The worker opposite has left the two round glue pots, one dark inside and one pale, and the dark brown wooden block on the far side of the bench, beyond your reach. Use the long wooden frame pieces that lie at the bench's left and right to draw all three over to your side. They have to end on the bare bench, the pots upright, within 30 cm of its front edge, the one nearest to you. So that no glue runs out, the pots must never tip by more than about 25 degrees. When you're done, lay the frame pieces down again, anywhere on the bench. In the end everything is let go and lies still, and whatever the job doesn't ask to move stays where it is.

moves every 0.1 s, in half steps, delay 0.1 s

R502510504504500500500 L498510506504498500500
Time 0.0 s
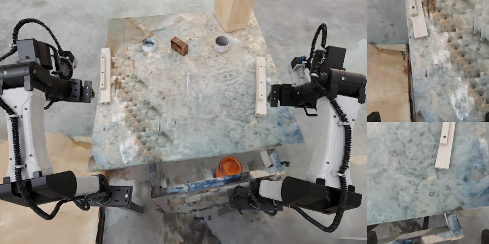C562 R585640348499589546600503497094 L413639354501588547600501495094

R505520510506502500500 L497522514506498500500
R508540519514504499500 L494542531514494499500
R510544527524506496500 L493546545526492500500
R512532531530506496500 L492534547532490502500
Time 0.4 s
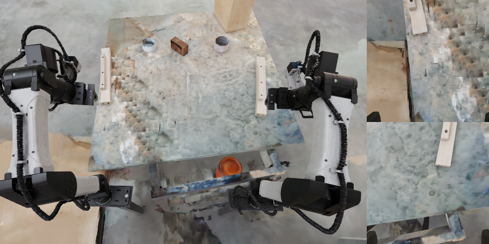C562 R585650348498590544600503497094 L413649355502589545600500497094

R517528541536508495500 L488526559538490501500
R522530552540508495500 L487524569542488503500
R522540552542510495500 L486534573542488503500
R518516547536508495500 L488512559536490503500
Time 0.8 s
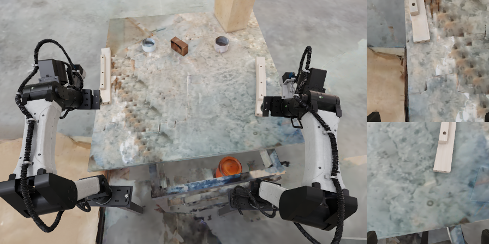C562 R586662351501585552600502495094 L412661361500585553600499501094

R520510551540508495500 L489506563538490503500
R522510554542508493500 L489508567542488505500
R524532552542510493500 L489530569542488505500
R519514545536508495500 L490512557534490503500
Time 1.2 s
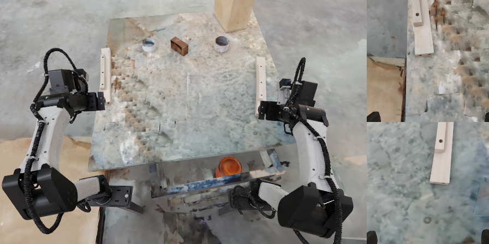C562 R588671355503580560600502492094 L411671367498579561600499505094

R522508550540510493500 L487502563538490505500
R524506556544510493500 L486508573542488505500
R526522554542510493500 L487536571538488503500
R523508544536510493500 L490526559530490504500
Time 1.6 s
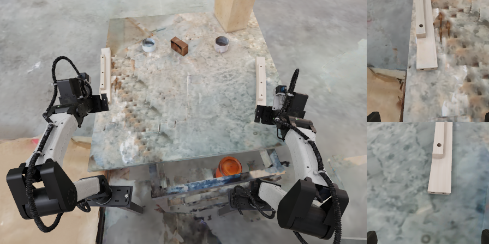C562 R589680359505574567600502490094 L410676372494572569600500508094

R526498548536510493500 L488508559532490504500
R526496546533510491500 L488494559535490505500
R525504540530510494500 L490502555530492504500
R523504534526510494500 L491506545526492504500
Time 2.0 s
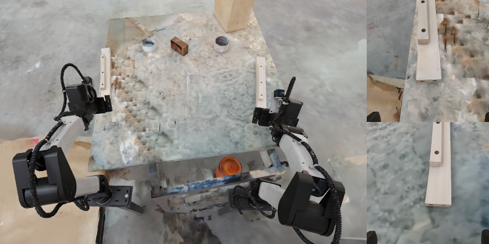C562 R590686363508566575599501488094 L409685378491566575599500512094

R521494533524508494500 L493498541524492502500
R520488529522508494500 L495492537524494502500
R518484525518508495500 L496486530520494502500
R518488521516508495500 L496488524516496503500
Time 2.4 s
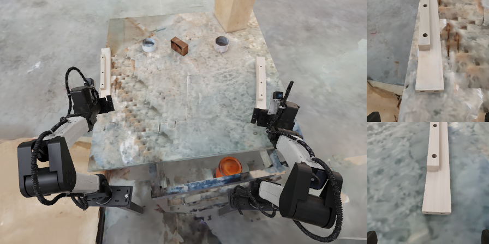C562 R591688365510561578599501487094 L408688381489562578599500514094

R515494517514508497500 L496492524516496503500
R513500515514506497500 L496498522514496501500
R513502515514506497500 L496504520514494501500
R513494515514506497500 L497498518512494501500
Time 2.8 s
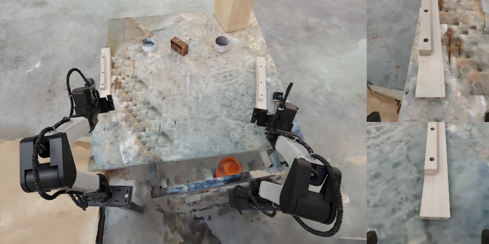C562 R592690367511559580599501486094 L407689383488559580599500515094

R513488515512506497500 L497490516512496501500
R513482513512506497500 L499486514512496501500
R511484511510506497500 L499486512510498501500
R511486509508506497500 L499490510508498501500
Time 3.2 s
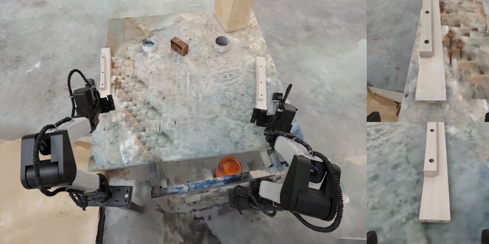C562 R592690367511557581599500486094 L407689384487557581599500515094

R511488507508506497500 L499490510506498500500
R508492505506504498500 L501492508506498500500
R506496504 L500494506
L500496504
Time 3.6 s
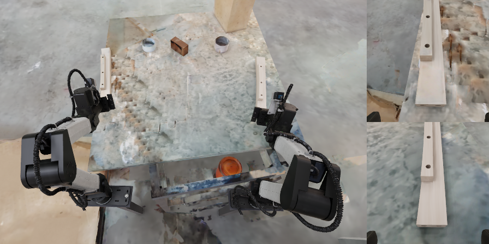C562 R593689368514555583599500484094 L407688385487555582599500516094

hold
hold
hold
hold
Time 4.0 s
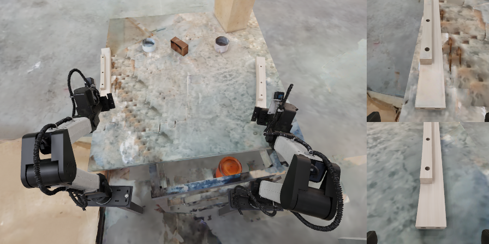C562 R594689369514554583599500484094 L407688386486554583599500516094

R503506508 L498508506
R503510516 L497512514
R509526537 L495526537
R513530559 L492532559
R515532569506500500490 L489534569506500502489
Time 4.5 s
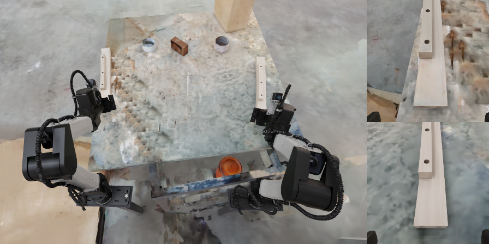C562 R594697370513559579599500483094 L407696387487559580599500516094

R516516573512500497490 L489520571510500501489
R515500571518500497494 L491506563514500503494
R511488561518500495500 L492492555516500503500
R508488550516500495492 L493492545514500503492
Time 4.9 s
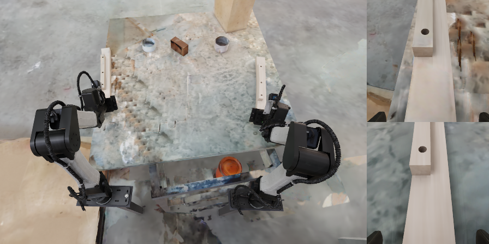C562 R596706377514560579598501483084 L406705394487559579599500517084

R505488540514500497492 L495492537512502503492
R505492534512500497500 L494494533510502501500
R502494532512498497500 L496494528510502501500
R502494530510498497500 L496494526510502501500
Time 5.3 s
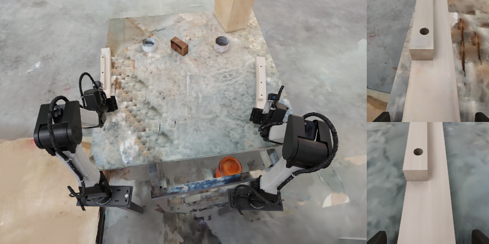C562 R597708379515558580598500482077 L406708396486558580599500517076

R502490528510498497500 L496488524510502501500
R500490524508498497500 L496490522508502501500
R500492524508498497500 L496492520508502501500
R500494522506498498500 L498494520506502502500
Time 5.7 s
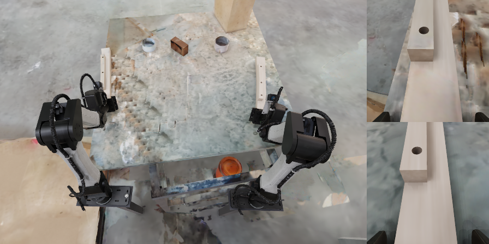C562 R597710380515557581598500482077 L406709397486556581599500517076

R500494520506498500500 L497494518
R499490518506498500460 L497490516506502502460
R499488518506498498460 L497490516506502502460
R497488518506498500467 L497490514504502502466
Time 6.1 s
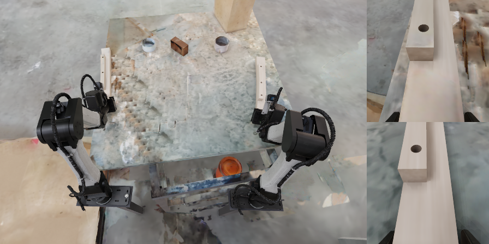C562 R597711380515556581598500482044 L405710397486556582599500517045

R497490516504498500480 L497490514504502500479
R499490516504498498480 L499490514504502500479
R497490516504498498480 L497490514504502502479
R499490516 L497490514
R499490514 L497490514
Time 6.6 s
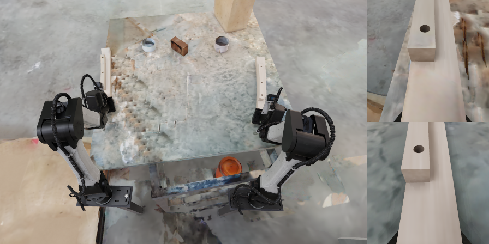C562 R597711381515556581598500482045 L405710397486556582599500517045

R499490512 L499490512
R499490508 L499490512
R498490506 L499490510
R496490506 L499490508
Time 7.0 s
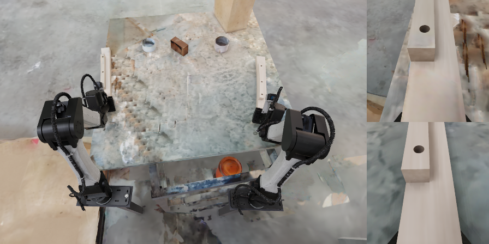C562 R598711381515556581598500482045 L405710398486555582599500517045

R498490506 L498492506
R498492506 L500492504
R498492504 L500492504
R498492504 L500492504
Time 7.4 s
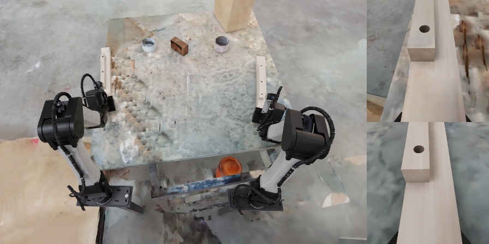C562 R597710382515556581598500482045 L405710399486555582599500516045

R498492504 L500492504
R498492504 L500492504
R498492502 L500492504
R498494502 L500492504
R498494502 L500492504
R498494502 L500494502
R498494502 L500494502
R500494502 L500494502
R500494502 L500494502
R500494502 L500494502
R500494502 L500494502
R497494510502494500490 L507492510502506500490
R496492520502488500490 L511492517502512500490
R493488545502478500490 L521488537502522500490
R493486567502468502490 L528486554502532498490
R498490582502464502490 L531488568502536498490
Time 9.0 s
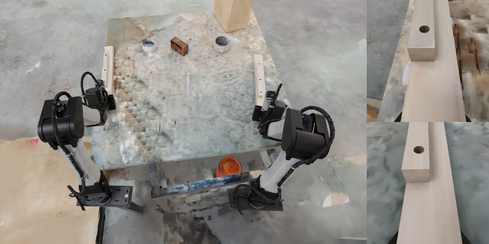C562 R597708388510555583599498489045 L407708403492555583600501509045

R502500584498462504490 L529492570500536498490
R507512570496468504490 L524500558498532498490
R507522566492470507490 L520512555496532496490
R507530564490470507490 L518520555492532497490
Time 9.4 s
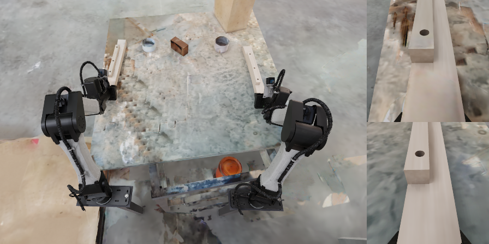C562 R598703403498551586600497504045 L411704416505552585600502493045

R507534566488472507490 L518524555492530495490
R503536566488470507490 L522526556490532495490
R501538564486470507490 L526530558488532495490
R498540554487472509490 L526532550488532495490
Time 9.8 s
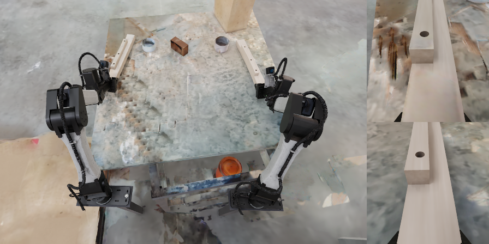C562 R600702418489551585599496516045 L412703429516550585598503480045

R492542549487470509490 L530534550486532495490
R486544547485468509490 L534536550486534495490
R477546542485464509490 L540538547486536495490
R468548530485462511490 L545542539483538493490
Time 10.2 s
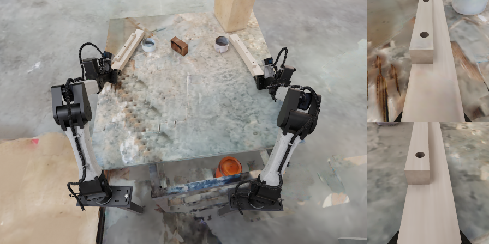C562 R600701431479551584596494528045 L414702442526550583594505467045

R461550513483460511490 L552542522481538493490
R454552503483460511490 L555544514481540493490
R445552494481460511490 L560546501481540491490
R439554489481458513490 L566548495481540491490
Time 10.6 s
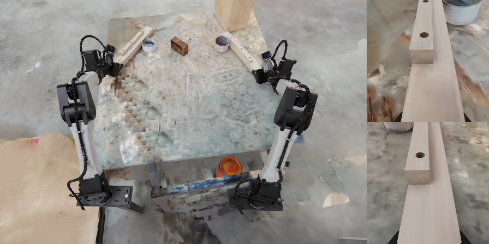C562 R598701438469551580591492540045 L417701451537550579589507455045

R431556483481458513490 L573550484479542492490
R422560478479454516490 L581550478479542492490
R414560472479452516490 L588550469477544490490
R407562467477452516490 L593552463477546490490
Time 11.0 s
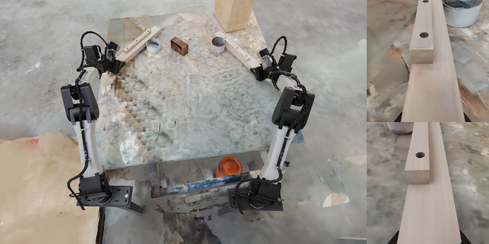C562 R595700441461552576585490551045 L420700454545550574582509444045

R407562459477452518490 L595554455477548490490
R410564455475452518490 L594554447477546488490
R418564450475456518490 L585554437475544488490
R428564445475460520490 L579554434475540488490
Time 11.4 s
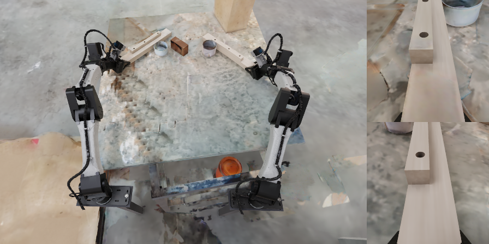C562 R588700442452552570577488562045 L427700454554551567574510433045

R435564439473462520490 L569552433475538488490
R441564436473464520490 L561552431475534488490
R447564434473466520490 L555550426475532488490
R450564428473468520490 L550550422475530488490
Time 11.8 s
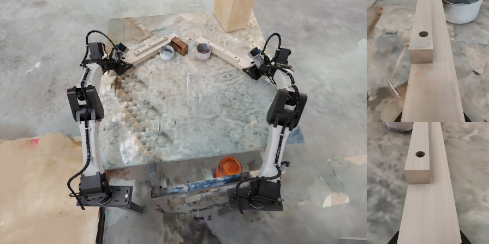C562 R585700441445553564570487570045 L431701450560552560566510425045

R454564423473468520490 L543550412475530486490
R460564419472470522490 L539540405475530486490
R467562412472472522490 L530518399479530488490
R475560406470472522490 L524500400483528489490
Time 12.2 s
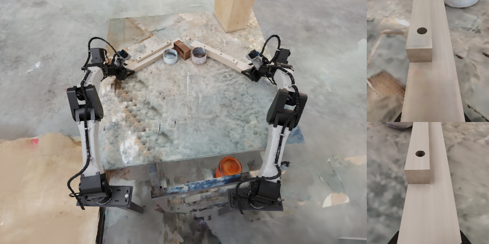C562 R582701437439554559562486577045 L433709443566554552559506420045

R482558395470474522490 L516492392483528489490
R487554385468474523490 L513490385483528487490
R492548374467476521490 L510490373483528487490
R498532368469476518490 L510490365483528485490
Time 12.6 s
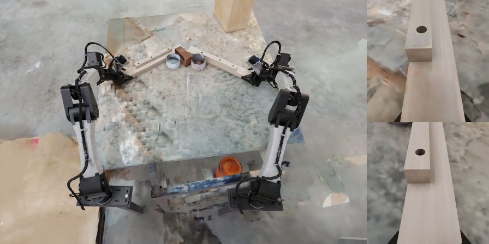C562 R583706430433554552555488583045 L430709434568556548553507416045

R502518365473480516490 L507488359485526485490
R502510363475482516490 L507486359485524483490
R493508386475486518490 L517484386485520483490
R493506386475486518490 L520482388485520483490
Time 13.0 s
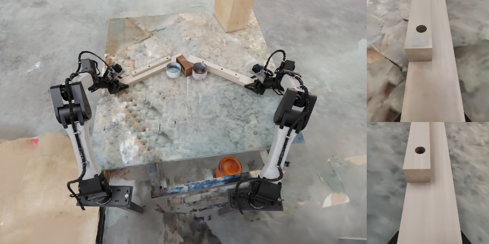C562 R586707418431556546548489587045 L427709420570557542547507412045

R497506382477488520490 L519484380485518481490
R492504390475490520490 L520482390485516481490
R493502382475492520490 L525484382485516481490
R493500378475492520490 L523484378485514481490
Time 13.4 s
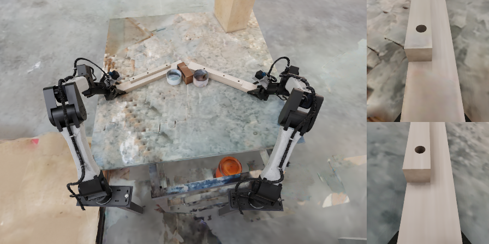C562 R588708410429556543545489588045 L425709412571557540544508411045

R489498386475494520490 L526482388484512479490
R491498382477494520490 L525482386485512481490
R488498375478496522490 L527482380484512479490
R485498383476496522490 L527482386484510479490
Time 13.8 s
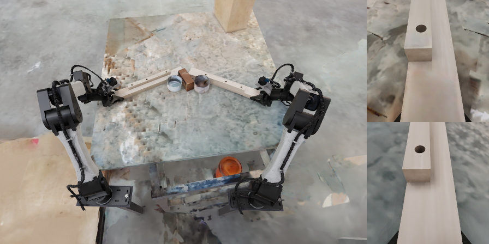C562 R590708399429557541543489590045 L424709400572558538541508409045

R485496379478496522490 L531482381484510479490
R484494375478498522490 L533484375484508479490
R479494377476498522490 L535484383482508479490
R478494375478500522490 L537484381484506479490
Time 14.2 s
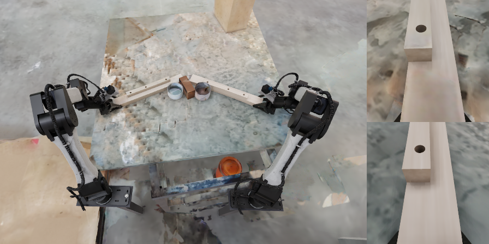C562 R592709388429557541542489590045 L424709388573558537540508408045

R476492371478500524490 L537484379484506479490
R472494376478500524490 L537486379484504479490
R475492378480502524490 L539484379484504479490
R471492380478504524490 L539486385484504479490
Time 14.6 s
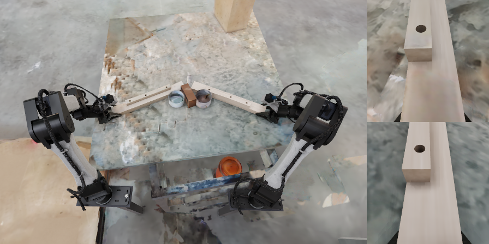C562 R593709377429558541543488590045 L425709376573558536539508408045

R467492380478504526490 L542486389484502479490
R466492402480504526490 L539488407484502479490
R465492414480504526490 L540488415484502479490
R466490418480506526490 L538490421484502479490
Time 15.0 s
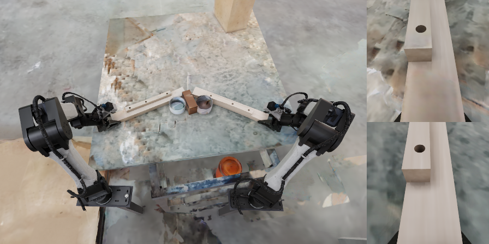C562 R593709368430558542545489589045 L426708368573558537539509409045

R466490420480506526490 L538490419482500477490
R466490424482506525490 L538490421482500477490
R465490430482506525490 L538490425480500477490
R465492432482506527490 L537490429480502477490
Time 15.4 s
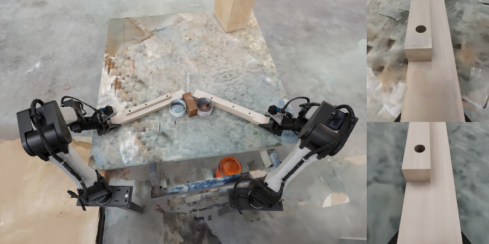C562 R593709363431558544546489588045 L426708364572558539540510409045

R465492434480506528490 L539492429480502477490
R465492436480506528490 L539492427480500475490
R465490436480506528490 L540494425478500476490
R463490441482504527490 L539492433480500475490
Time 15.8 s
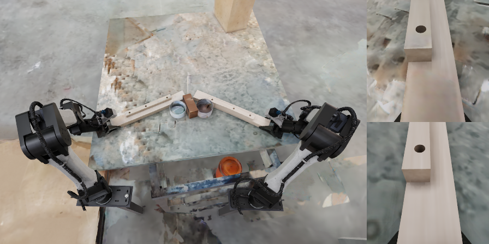C562 R594709361432558545547489587045 L426708362572558539541511409045

R464490447482504527490 L538492441480502475490
R462492449480504528490 L538492445480502475490
R462490449480504528490 L538492445480502475490
R462492451480504528490 L538492445478502476490
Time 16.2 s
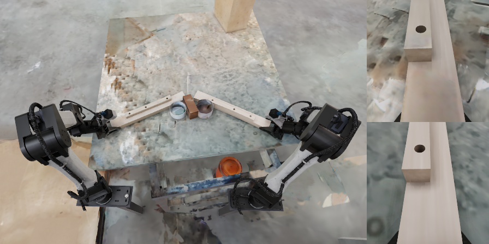C562 R594709360432558545548488587045 L426708361572558539541511409045

R462492449480504528490 L538492445478502476490
R464490455480504528490 L536492449480502477490
R465486465482502523490 L533490455480502477490
R468484472484500521490 L527488464483500481490
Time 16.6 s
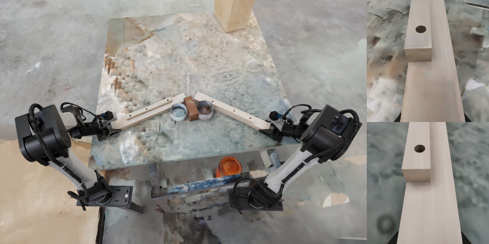C562 R593710357431557545549491587045 L428708357573557537541508409045

R470482476486500521490 L522488474485500483490
R474482478486502521490 L517490481487500487490
R479484482487502519490 L511492487489498489490
R481486487491502515490 L507494491493498492490
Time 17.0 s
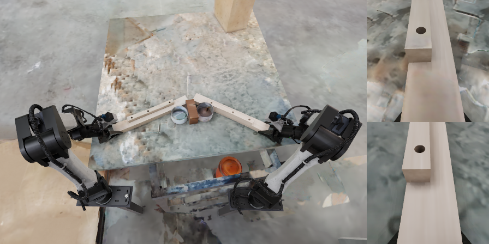C562 R591709355429557542549496587045 L430708354576555534540501409045

R485486491495502512490 L504494498498498494490
R490488497497502510490 L502496500
R492490499499502508490
R494492500500502506490
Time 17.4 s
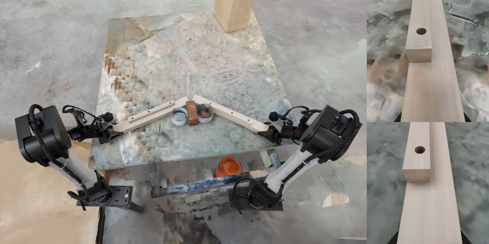C562 R590708353428556541549500587045 L431707354577553534541499409045

R498494502
R500496502
R502500504
R504506502 L498504500
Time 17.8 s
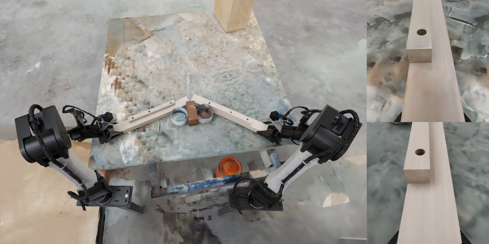C562 R589706354426552542550502587045 L431706354578552534541499409045

R504508502 L496506500
R506508500 L496506502
R506508502 L496506502
R506508502 L496506502
R511512507500502496490 L491508509498498504490
R517514513500506496490 L487510515498494504490
R521516518500508496490 L481512519498492504490
R526520522500510496490 L478516526500490504490
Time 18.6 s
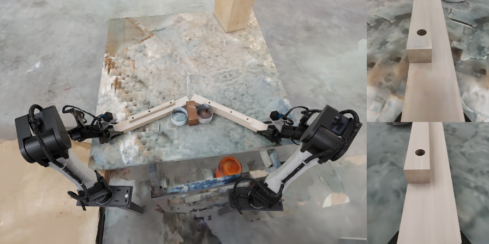C562 R589707354426552543551501586045 L431706354578552535542498409045

R523520518498508496490 L480518522500492504490
R521520514498508496490 L481520519500492504490
R517520511498506496527 L483520513498494504526
R517520509498504496527 L485520511498496504526
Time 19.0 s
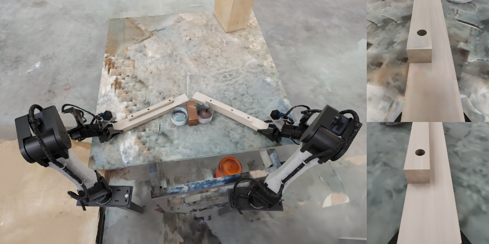C562 R590706356427551545553501585050 L431706356578551537544499410049

R515522507498504496520 L485522507496496506520
R516526503495502492500 L484526505495496508500
R514526501495500492500 L482530503493496511500
R510524499494500494500 L484528501493498511500
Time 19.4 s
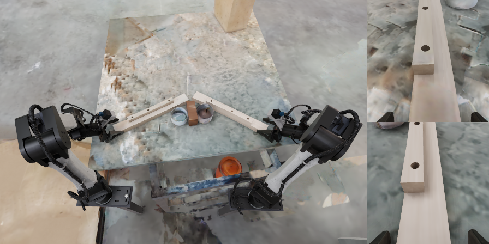C562 R591706357428550547554500584070 L431705357578549539545500410069

R508512497494498494500 L486514499493498511500
R506496496494498494500 L490492501497500508500
R506454494496498494511 L494450498498500506512
R505418492496498496511 L496414494498500504512
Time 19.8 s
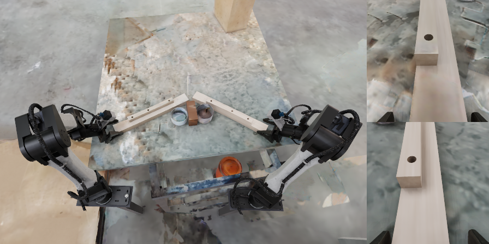C562 R592707357428552547555500584075 L429706357577551538545499411075

R503386484496498498515 L499386486498500504515
R498368476498498498510 L502376478498500502509
R492390471496498500509 L508404469492502501509
R485418467494496502500 L511432465490502499500
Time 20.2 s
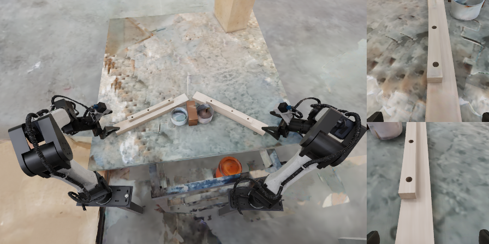C562 R594692357430552549556498583092 L428689358575552541547503412091

R484452471492496503500 L512464469490502499500
R486468477494494500500 L508478475492502501500
R489474483498494498500 L505482484
R491474487500494496500 L503484488
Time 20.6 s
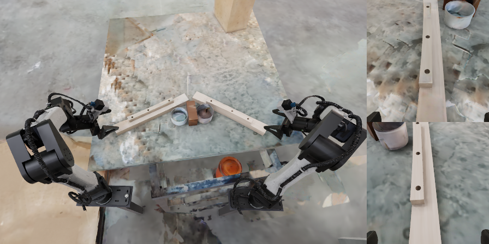C562 R593688355429552547556502583093 L429687355576552539547498412093

R493476488500496496500 L501484492
R493476488502496496500 L501482492
R495478490502496496500 L500484494
R496486494 L500490496
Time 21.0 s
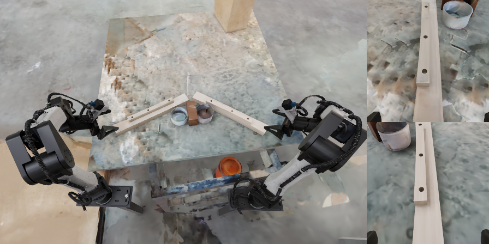C562 R593686354429553546555501583093 L429685355576553539546498411093

R498496496
hold
hold
hold
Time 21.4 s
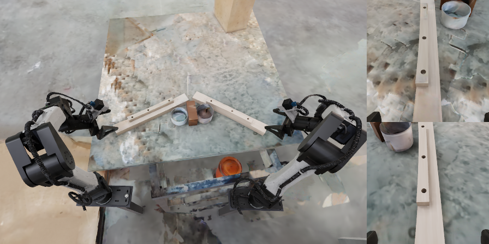C562 R592685354429553546554501584093 L429685354576553538546499411093

hold
hold
hold
hold
